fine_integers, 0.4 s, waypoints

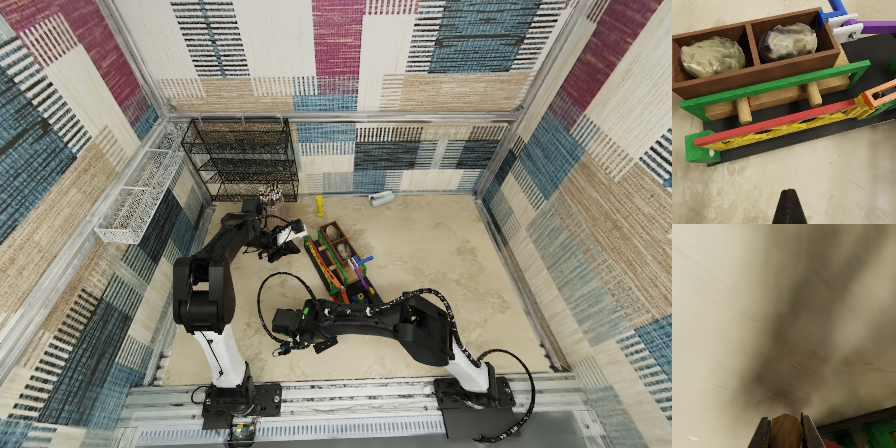R 170 92 31, 30 -10 -95, 88 41 24, 19. L 390 176 131, 13 -69 -71, -98 -18 0, 0. Camera -111 61 889, 62 -2 -78, -3 -100 0
17021,9152,3089,15502,23609,1148,1894,39012,17575,13093,19418,-16131,7989,0

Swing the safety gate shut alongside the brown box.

18892,9848,2540,15270,23445,1243,1586,39026,17574,13101,19424,-16125,7988,0
